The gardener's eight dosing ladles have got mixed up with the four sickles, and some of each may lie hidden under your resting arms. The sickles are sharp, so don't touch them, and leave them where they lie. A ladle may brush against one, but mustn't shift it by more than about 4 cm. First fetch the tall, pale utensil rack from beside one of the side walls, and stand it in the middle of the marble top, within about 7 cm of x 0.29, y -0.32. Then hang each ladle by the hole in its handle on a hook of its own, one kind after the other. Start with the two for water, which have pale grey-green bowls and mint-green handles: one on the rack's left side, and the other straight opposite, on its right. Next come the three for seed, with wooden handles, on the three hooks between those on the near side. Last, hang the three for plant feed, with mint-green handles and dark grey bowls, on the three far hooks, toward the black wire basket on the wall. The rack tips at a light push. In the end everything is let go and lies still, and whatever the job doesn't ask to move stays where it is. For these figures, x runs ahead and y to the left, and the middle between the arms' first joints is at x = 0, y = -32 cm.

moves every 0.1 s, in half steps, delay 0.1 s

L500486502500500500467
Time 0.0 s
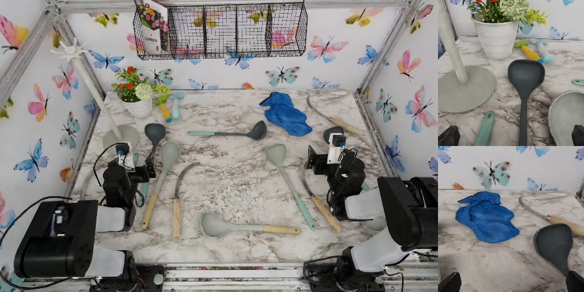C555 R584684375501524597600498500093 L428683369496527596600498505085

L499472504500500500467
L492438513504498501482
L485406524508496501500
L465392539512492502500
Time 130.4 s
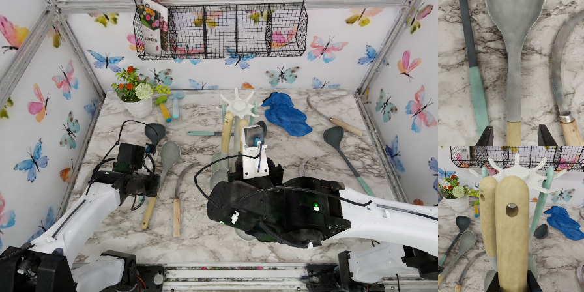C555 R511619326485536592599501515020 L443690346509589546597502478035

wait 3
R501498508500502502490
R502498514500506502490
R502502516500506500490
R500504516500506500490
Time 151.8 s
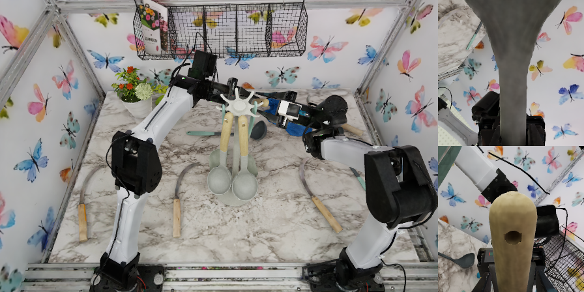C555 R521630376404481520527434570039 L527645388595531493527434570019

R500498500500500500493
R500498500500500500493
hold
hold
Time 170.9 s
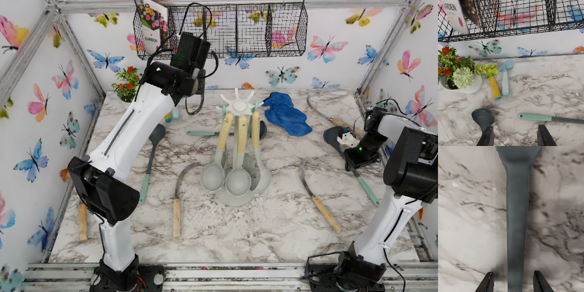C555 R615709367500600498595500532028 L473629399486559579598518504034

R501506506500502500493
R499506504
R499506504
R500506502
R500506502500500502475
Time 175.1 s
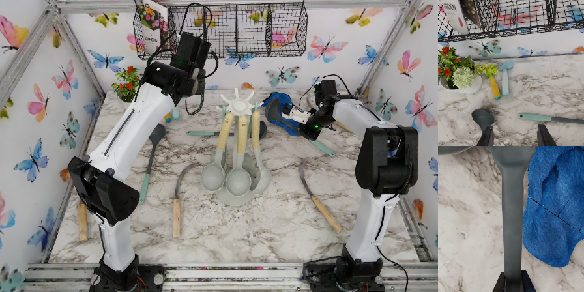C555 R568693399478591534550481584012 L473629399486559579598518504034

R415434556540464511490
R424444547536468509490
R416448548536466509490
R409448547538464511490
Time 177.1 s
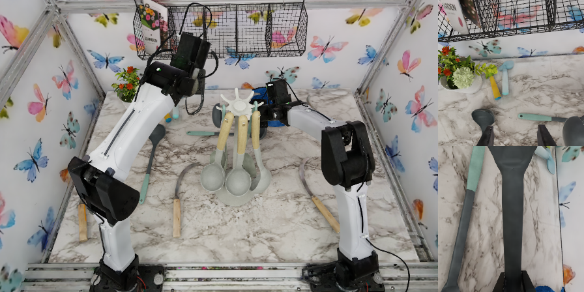C555 R512689414433560544492435576012 L473629399486559579598518504034

R407464496534462516490
R402466491536460515490
R418464491532466514490
R413466484534462516490
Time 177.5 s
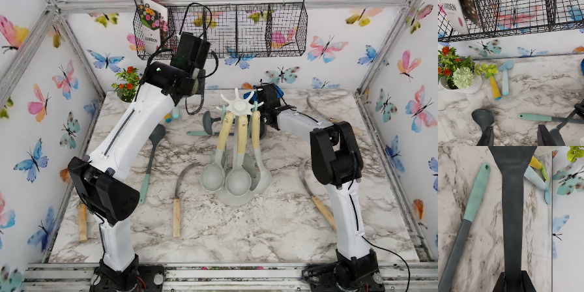C555 R502690413425553540484427567012 L473629399486559579598518504034

R408466476535460518490
R425462484530466516490
R422462476534464516490
R417458469536460515490
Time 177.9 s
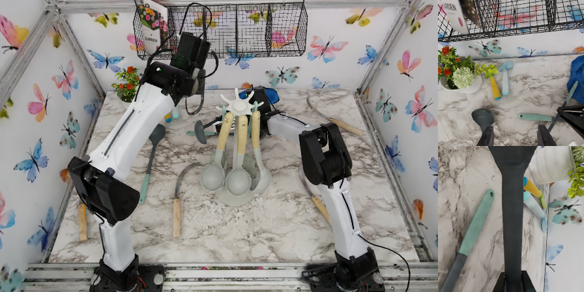C555 R491692410417545532477419555012 L473629399486559579598518504034

R410454464541456517490
R408446460545452520490
R416432459547452522490
R426424460550452524490
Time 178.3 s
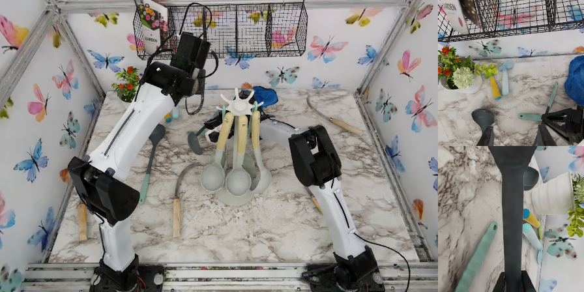C555 R479692404409537519472412538012 L473629399486559579598518504034

R436416460552454523490
R440412460554456525490
R448408461554458525490
R452406462556462527490
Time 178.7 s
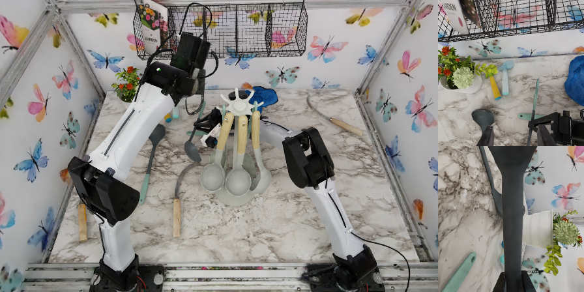C555 R471685400404526507475404514012 L473629399486559579598518504034

R461402467556466529490
R470398472559470530490
R477396477561474532490
R483392480561478534490
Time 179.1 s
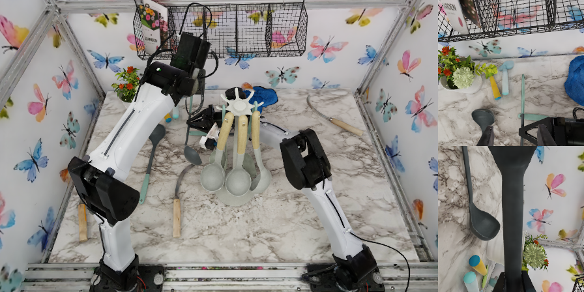C555 R468678397401516500484402494012 L473629399486559579598518504034

R489390481563482536490
R493388481564486538490
R502386482564490538490
R507388481562494538490
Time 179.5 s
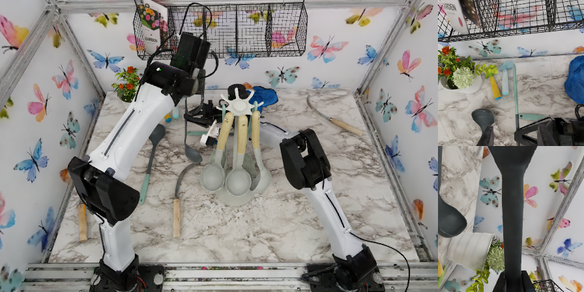C555 R467665396400500495501406466012 L473629399486559579598518504034

R513398478557496535490
R519406479551498533490
R522416481542500531490
R522418481538502527490
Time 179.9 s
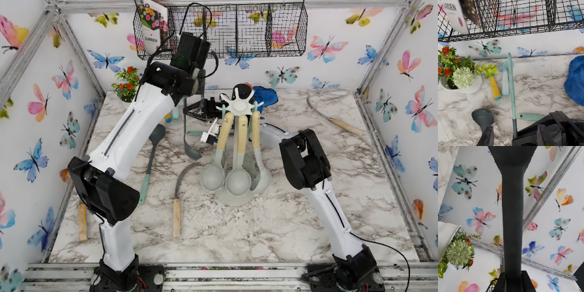C555 R468657393401490492513415449012 L473629399486559579598518504034

R516436484527502521490
R513448488518502514490
R509452493514502510490
R509458495509504509490
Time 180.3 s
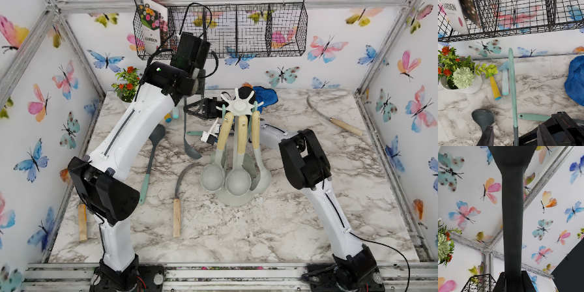C555 R469654392402485490518421442012 L473629399486559579598518504034

R508460497507504507490
R508460497507504507490
R508456499507504507490
R506458499507504507490
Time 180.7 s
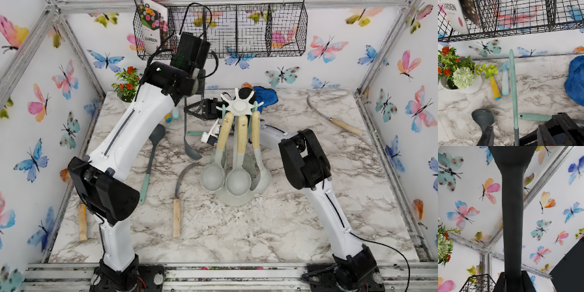C555 R469655391402485490518421441012 L473629399486559579598518504034

R506462499505504505490
R504466499505504505490
R502476502
R500490502
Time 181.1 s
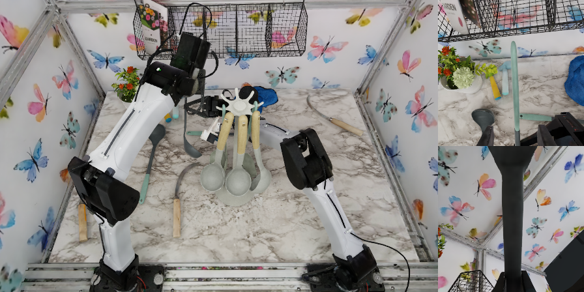C555 R470649391402482491520424438012 L473629399486559579598518504034

R498504502
R498508502
R498508502
R498508502
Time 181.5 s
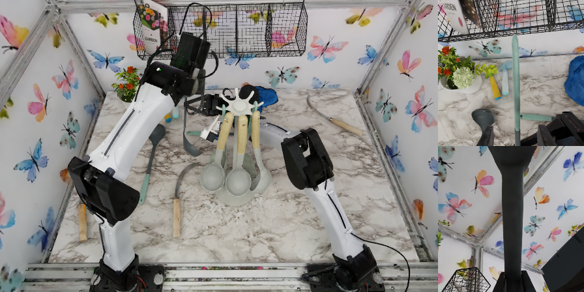C555 R470649391402482491520424438012 L473629399486559579598518504034

R498508502
R498506502
R498506502
R498506500
R500506502
R500506500
R500506500
R500506500
R500506500
R500504500 L502508512
R500504500 L505518522500496498500
R500504500 L505528534498494498500
R500504500 L501530540497492496500
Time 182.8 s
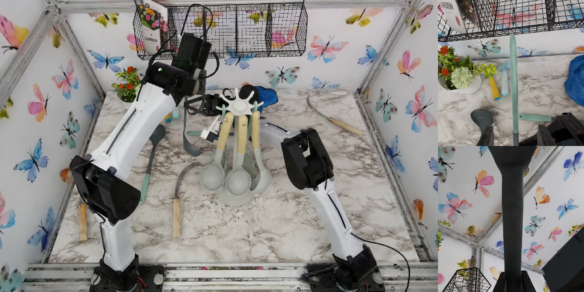C555 R470649391402482491520424439012 L475633402485561578598518504034

R500504500 L495520539499492496500
R500504500 L489504526501492496500
R500504500 L487498520503494495500
R500504500 L488496518503494495500
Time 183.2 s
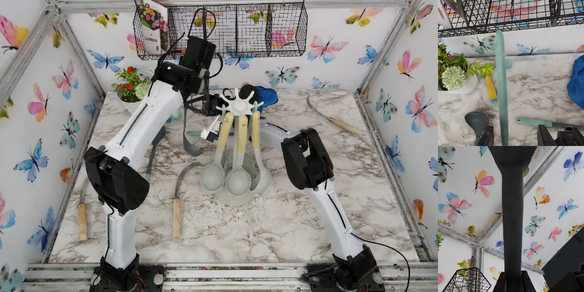C555 R470649391402482491520424439012 L475636406484562577598518506034

R500504500 L488500518502496498500
R500504500 L491504521
L492502517
R500504500 L492498515502496498500
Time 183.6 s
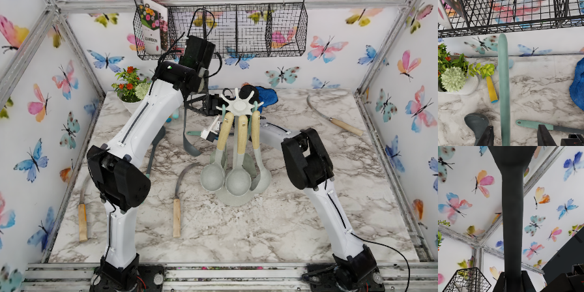C555 R470649391402482491520424439012 L474638408483562576598518508034

R500504500 L492496517
R500504500 L492496515
R498504500 L489498512502496498494
L491496507502496498494
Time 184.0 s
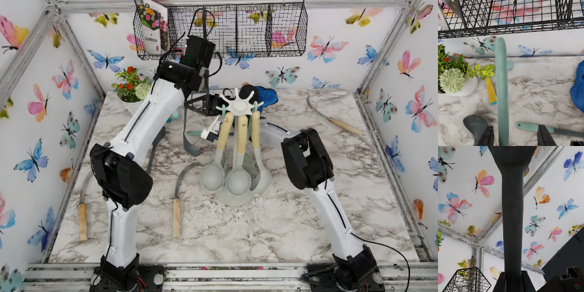C555 R470649391402482491520424439012 L474639410482562576598518508031

L493492507
L493492505
L493492505
L492496503
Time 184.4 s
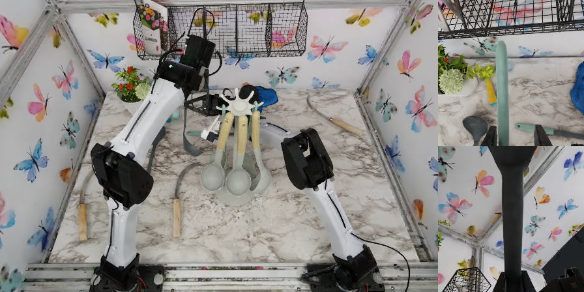C555 R470649391402482491520424439012 L473638410482561577598517509029

L494496501500498500491
L498498500500500500491
L500502498498500500495
L500506498
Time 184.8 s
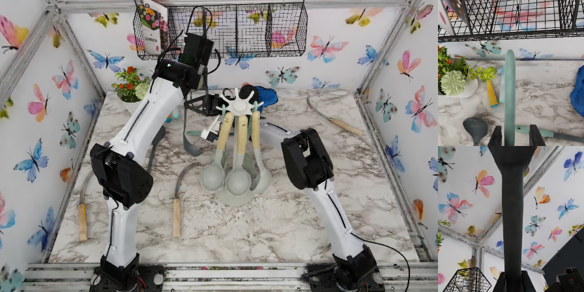C555 R470649391402482491519423439012 L473637411482561577598516510021

L500504498
L500504498
L500502498500500500479
L500500498500500500479
